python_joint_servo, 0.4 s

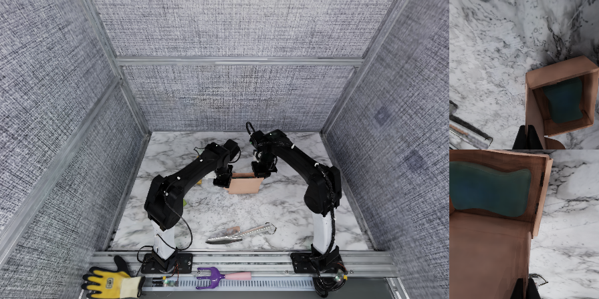R joints 30 119 111 -85 -9 20, 319 -91 129, -13 10 -99, 16 -98 -12, 4. L joints -36 108 94 -70 5 -112, 297 65 125, 4 -15 -99, 97 -25 8, 2. Camera -124 72 881, 64 0 -77, 0 -100 0
right.servo_j([0.517, 2.070, 1.936, -1.490, -0.151, 0.343])
right.gripper.move(0.004)
left.servo_j([-0.631, 1.884, 1.642, -1.213, 0.095, -1.958])
left.gripper.move(0.002)

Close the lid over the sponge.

right.servo_j([0.491, 2.034, 1.878, -1.444, -0.206, 0.435])
right.gripper.move(0.003)
left.gripper.move(0.001)
